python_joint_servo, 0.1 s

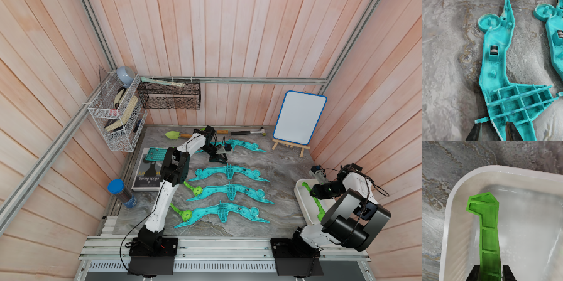R joints -42 82 55 -58 -16 -55, 216 -437 97, 24 16 -96, 24 -97 -10, 17. L joints -24 145 123 -59 50 76, 418 -22 66, -21 -74 -64, -97 26 2, 21. Camera -128 67 886, 65 -1 -76, 0 -100 1
right.servo_j([-0.742, 1.435, 0.954, -1.008, -0.286, -0.961])
right.gripper.move(0.017)
left.servo_j([-0.419, 2.524, 2.144, -1.026, 0.868, 1.332])
left.gripper.move(0.021)

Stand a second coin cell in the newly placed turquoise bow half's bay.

right.servo_j([-0.746, 1.385, 1.031, -1.092, -0.302, -0.964])
right.gripper.move(0.000)
left.servo_j([-0.351, 2.453, 2.125, -1.139, 0.751, 1.429])
left.gripper.move(0.022)
